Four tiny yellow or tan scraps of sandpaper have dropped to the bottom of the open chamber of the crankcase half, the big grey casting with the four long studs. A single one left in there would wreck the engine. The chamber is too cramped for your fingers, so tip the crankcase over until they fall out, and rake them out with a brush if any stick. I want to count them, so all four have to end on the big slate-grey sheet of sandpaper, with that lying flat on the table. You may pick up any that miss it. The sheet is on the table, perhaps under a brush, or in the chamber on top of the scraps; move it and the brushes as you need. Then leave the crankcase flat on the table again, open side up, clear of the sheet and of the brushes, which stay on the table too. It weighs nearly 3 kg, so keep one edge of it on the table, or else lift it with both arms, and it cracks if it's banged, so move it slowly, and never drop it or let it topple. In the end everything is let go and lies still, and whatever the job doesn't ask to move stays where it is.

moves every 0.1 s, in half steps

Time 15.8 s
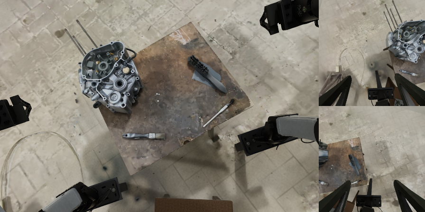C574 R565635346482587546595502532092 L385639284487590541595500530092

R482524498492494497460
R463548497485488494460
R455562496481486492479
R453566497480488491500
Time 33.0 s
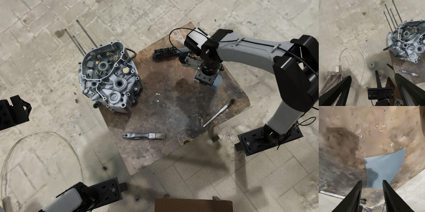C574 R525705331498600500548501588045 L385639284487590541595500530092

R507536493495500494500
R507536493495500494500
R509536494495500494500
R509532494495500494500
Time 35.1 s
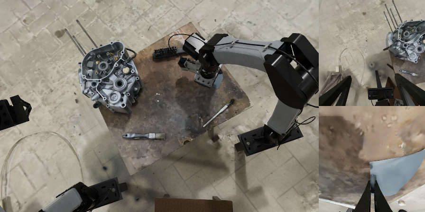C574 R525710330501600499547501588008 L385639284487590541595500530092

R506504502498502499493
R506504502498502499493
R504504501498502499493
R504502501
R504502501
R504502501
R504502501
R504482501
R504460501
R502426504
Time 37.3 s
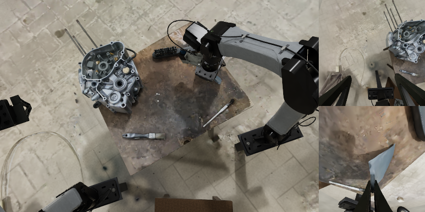C574 R525697331501600499548500588008 L385639284487590541595500530092

hold
hold
R497468498498510499493
R492434497498522499493
R479442505503534502493
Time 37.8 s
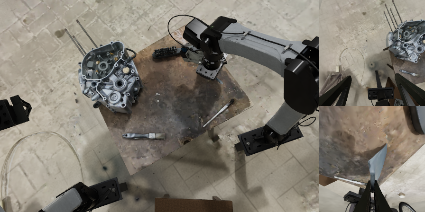C574 R526691330503600497553501585008 L385639284487590541595500530092

R471468507507544505493
R475498498503550499493
R475510490499552497493
R470514487498552496493
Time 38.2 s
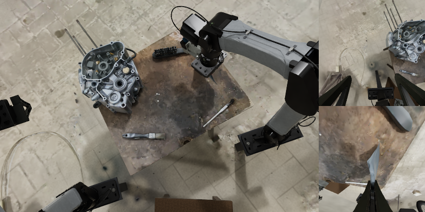C574 R523688331500600500570500572008 L385639284487590541595500530092

R469516486498554496493
R467520485496554495493
R465520484496554495493
R464518482496554495493
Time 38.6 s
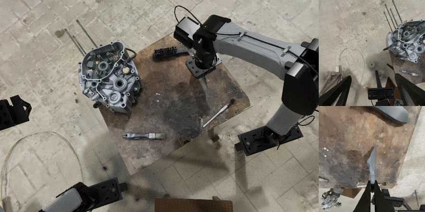C574 R518687329500600500588500548008 L385639284487590541595500530092

R465516481496556495493
R467514480496556495493
R467514480496556495493
R470512480496556495493
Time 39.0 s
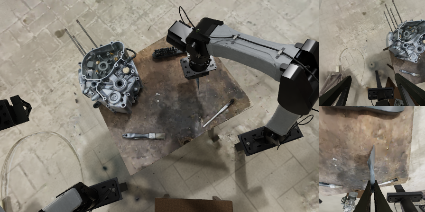C574 R514686326500600500597500522008 L385639284487590541595500530092

R470512480495554497493
R472514481495554497493
R472518481497554498493
R472550484495542497493
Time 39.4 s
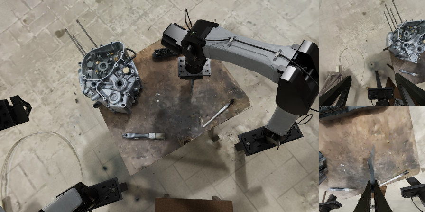C574 R510686324499600500600502496008 L385639284487590541595500530092

R472580488496530495493
R476598489493520493493
R489602480490512486493
R494592481492506487493
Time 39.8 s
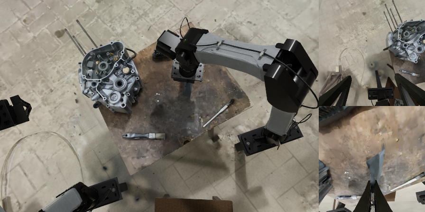C574 R505694325496600501599504484008 L385639284487590541595500530092

R495580482493502488493
R498570482493498488493
R500564483493498488493
R502562482493496488493
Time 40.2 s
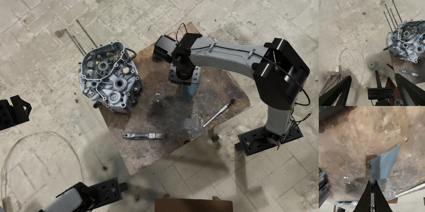C574 R503699325497600501598503483008 L385639284487590541595500530092

R505560482493496488493
R505558482493496488493
R505558482493496488493
R504558481493498488493
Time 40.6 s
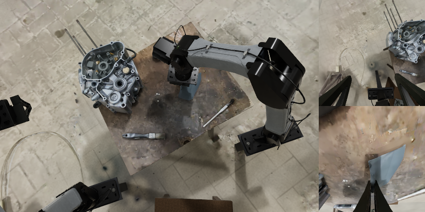C574 R501702326497600501599503483008 L385639284487590541595500530092

R506552480493498488493
R509546480495496489493
R510542482494496491493
R511542481494496491493
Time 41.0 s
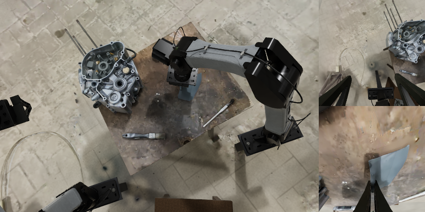C574 R501704325497600500598503483008 L385639284487590541595500530092

R511540481494496491493
R511540481495496489493
R510532482494496491493
R507520490497498493493
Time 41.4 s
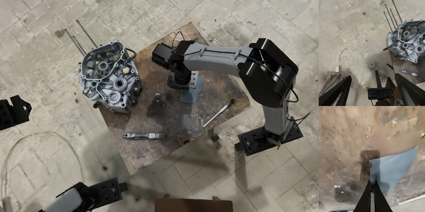C574 R502708323501600498599499484008 L385639284487590541595500530092

R502508497
hold
hold
hold
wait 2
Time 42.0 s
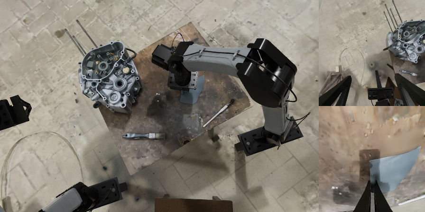C574 R502709323502600497599498484008 L385639284487590541595500530092

R501500503500500500533 L501514527504498491460
R501500503502500501533 L500528553510496482460
R501500503502500501522 L501542569511494473475
R503470502 L509550569510492468493
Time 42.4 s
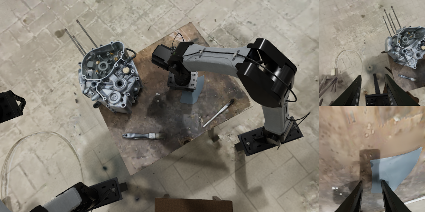C574 R502709323501600498599498484040 L383643292491589545595493532048

R503438502 L515548571511492466500
R498408506 L518544570512492465500
R479412517507500512500 L521532548508494471500
R491408530508494517500 L522534546508494471500
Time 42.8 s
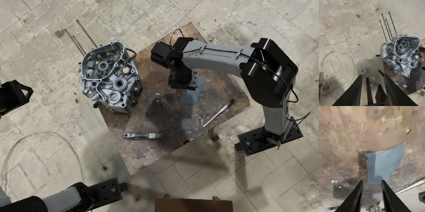C574 R504703322506600495599493485040 L383650302500587550592480535046

R517406536506488516500 L520534555510494471500
R532398541505482518500 L523544566511494466500
R517412538506484519500 L522538546505496472500
R518414537507480522500 L526538544504496469500
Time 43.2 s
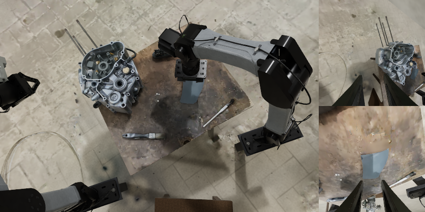C574 R510695325505600495599495489040 L384655310508584554588469536046

R531416533505478521500 L523534552509496470500
R546408539507476522500 L526544561509494465500
R529422532507482522500 L525540541503496471500
R528422526510480521500 L529538542501496470500
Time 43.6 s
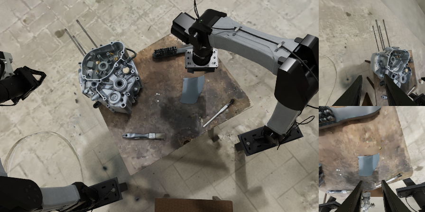C574 R517686331500600496600500498040 L385661319516579559582456537046

R534420525510480521500 L528534551507496468500
R546408532514480522500 L530544562509496465500
R532418527513482521500 L529540539501498470500
R530418523515482520500 L532540539501498470500
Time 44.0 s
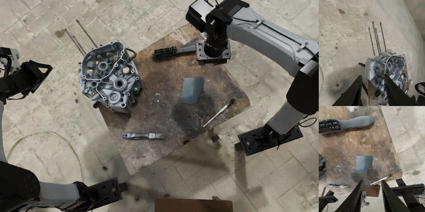C574 R524679334495600499600505503040 L387666327522574563576446537046

R536416522518482520500 L531534550507498468500
R548404525521482522500 L533542561508498464500
R534416521521484519500 L530540537500498468500
R533416520522484517500 L529540532500498468500
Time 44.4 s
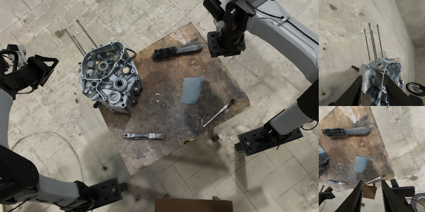C574 R531671338490599505599509509040 L389671335529568567568436535046

R541416518523482516500 L527532538504498469500
R553406522526484518500 L528538548506498466500
R538418516525486517500 L529540529500500468500
R537418513527484514500 L525540524498500467500
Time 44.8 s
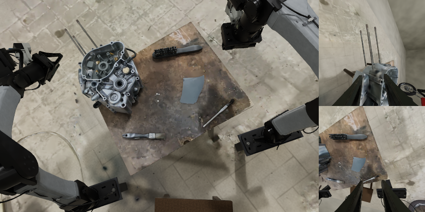C574 R540662340486598513598512516040 L391676343535560572559426532046

R544418513527484511500 L520534528504500466500
R556410517531484511500 L518538534508500464500
R541420511527486511500 L519536515500502468500
R540420505529484508500 L515538510498502467500
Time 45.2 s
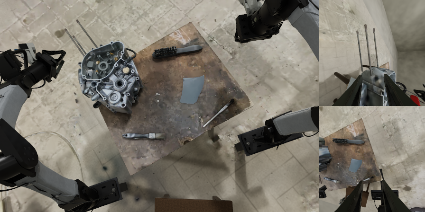C574 R548655343484596521597512521040 L391680349541551576549418529046

R547420506530484506500 L507532514503502468500
R556414507534486504500 L503534517505502467500
R542420502531486504500 L505538506499504470500
R533428498528486502500 L507536507496502473500
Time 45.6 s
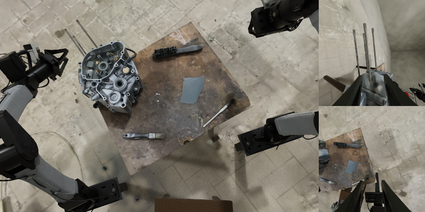C574 R556647345484593532596508526040 L392684352547542577540412524046

R531436497523488501500 L508528513499502477500
R531440497523490501500 L510528514499502480500
R526440494523490501500 L514528512498504482500
R520442492522490503500 L514522512499504484500
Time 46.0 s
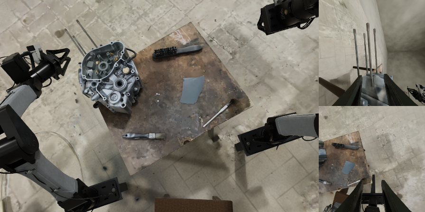C574 R561643346485592537596504529040 L392688355549538578534409523046

R514446493519492504500 L512516511499504487500
R513450492518492502500 L510512510501504488500
R513452492517494504500 L511510512500504490500
R513452492517494504500 L513510513500504490500
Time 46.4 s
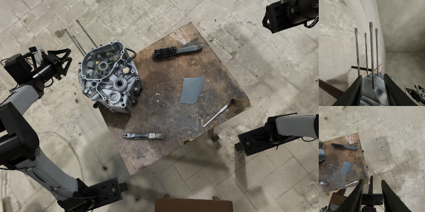C574 R564641347485591540595502530040 L392690356550536578530408524046

R514450490518494505500 L514508515501504491500
R507454490517494504500 L513500513505504493500
R502458489515494506500 L510496510503504495500
R498460489514496505500 L510498507501504496500
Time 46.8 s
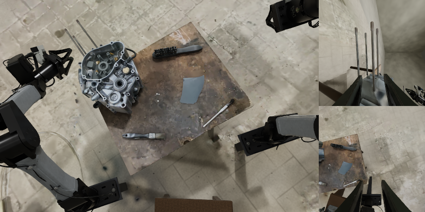C574 R565640347485590541595501531040 L393691357551535579528407523046

R498462489513496506500 L510500507
R500464490513496506500 L510498507
R500464490513496506500 L508498506
R498468492511498505500 L504494505
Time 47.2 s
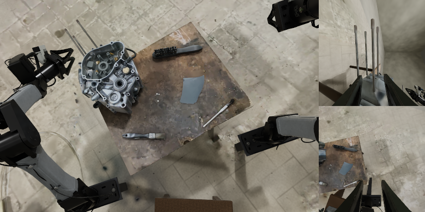C574 R565638346484588544595501532040 L394691357552535578527407523046

R497480493506498502500 L501494503
R498496499 L501496503
R500504500
R499504502
R499504502
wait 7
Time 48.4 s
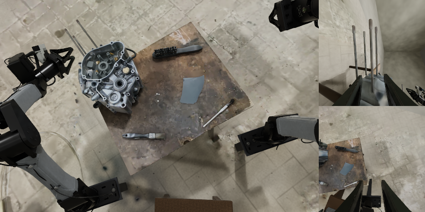C574 R565635346483587547594501533040 L394691358553534578527406522046

hold
hold
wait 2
L505506511
L511510520
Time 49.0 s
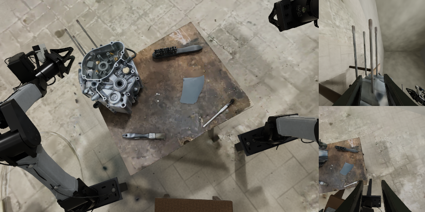C574 R565635346483587546594501533040 L394691358553534578527406522046

L516512526
L518512527
L512510528
L508506524
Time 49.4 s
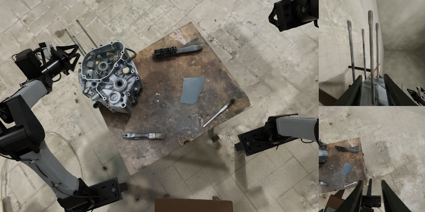C574 R565635346483587546594501533040 L398693362554534577527406522046

L503506521
L498504513
L500502514
L501504516
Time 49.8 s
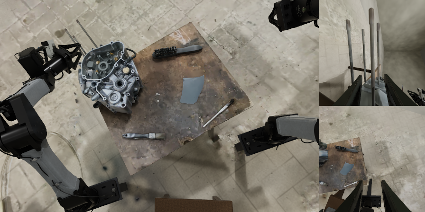C574 R565635346483587546594501533040 L400694364554534577527406523046

L503504517
L503506517
L499504512
L496500509
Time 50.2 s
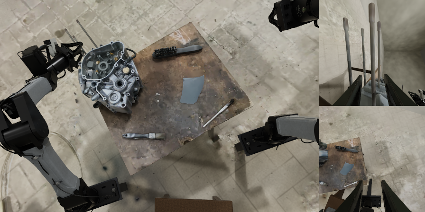C574 R565635346483587546594501533040 L401695366554534577527406523046

L494498505
L494496505
L495498504
L495498504
L495498504
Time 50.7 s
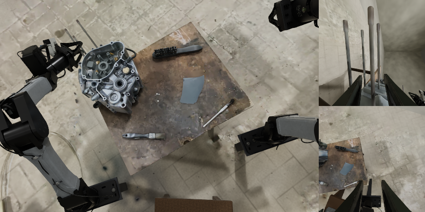C574 R565635346483587546594501533040 L401695367553534578527406523046

hold
hold
L500500500502500501460
L500500500502500501460
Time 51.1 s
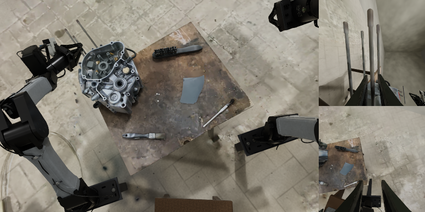C574 R565635346483587546594501533040 L400695367552534578528406522015

L500502500500500500476
L501498498500500500493
L501498498498500499493
L501498498498500499493
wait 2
L500486500
L502472501
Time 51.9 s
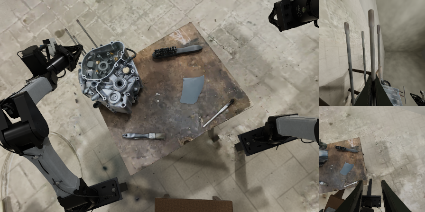C574 R565635346483587546594501533040 L400695367552534578528407522007

L501462503
L499450504
L499450504
L499450504
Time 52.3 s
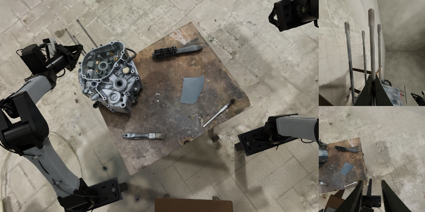C574 R565635346483587546594501533040 L400695367553536577530407523007

L501450503
L501450503503498495493
L501452503503498495493
L501454503503498495493
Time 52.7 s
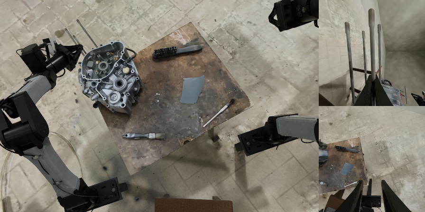C574 R565635346483587546594501533040 L400695367553537577530408524007

L501454503503498495493
L501456503505498493493
L501456503506500495493
L501460503505500493493
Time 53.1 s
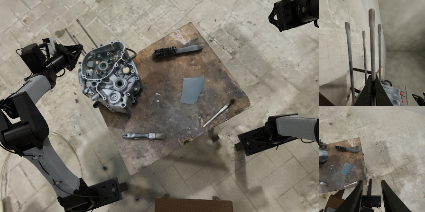C574 R565635346483587546594501533040 L400695367552538577531408524007

L501460503505500493493
L508452498508500503493
L515444496512500511493
L520438492515500520493
L524442490517502524492
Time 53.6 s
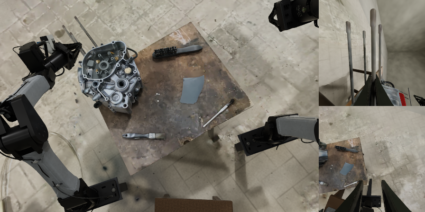C574 R565635346483587546594501533040 L401689366548538579535409523008

L530442489517502528492
L534440489516504530492
L540436488516506533492
L544436489516506533492
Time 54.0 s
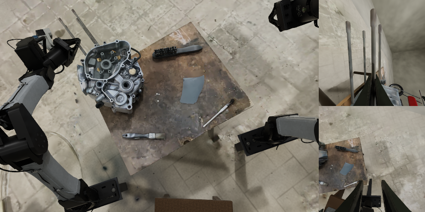C574 R565635346483587546594501533040 L404680365543540581546413519008

L547438484518506534492
L551438482517506536492
L557440481517506536492
L561442481516506537492
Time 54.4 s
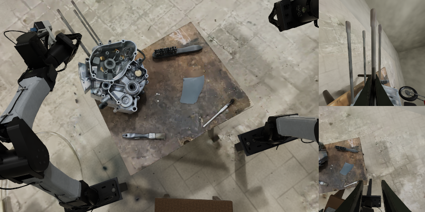C574 R565635346483587546594501533040 L412667362534542584562423513008

L562450480516506537492
L565454479516508537492
L568460479515508539492
L573464477515508539492
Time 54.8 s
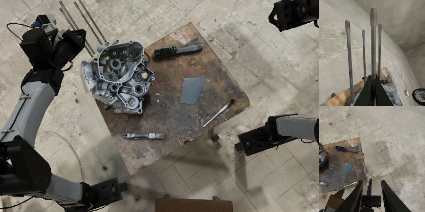C574 R565635346483587546594501533040 L420657358526542587575434509008

L579472476515508542492
L581478478514506543492
L582488479513506545492
L583500481510504546492
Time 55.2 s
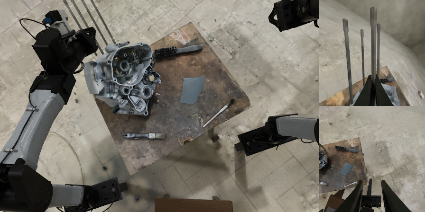C574 R565635346483587546594501533040 L433648353520539590586449503008

L583510481509502547492
L582518483508502549492
L582528486509500550492
L579536486508498552492
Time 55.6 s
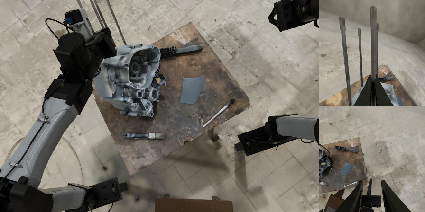C574 R565635346483587546594501533040 L447641347516534593593464497008

L576546489506496552492
L572552491504494554493
L563558492504492554493
L558564496504490554493
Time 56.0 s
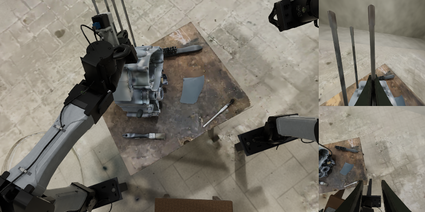C574 R565635346483587546594501533040 L461639342512530595598480494006

L557570498503490553494
L563574500502494554494
L562578501502494554494
L556582507501492552494
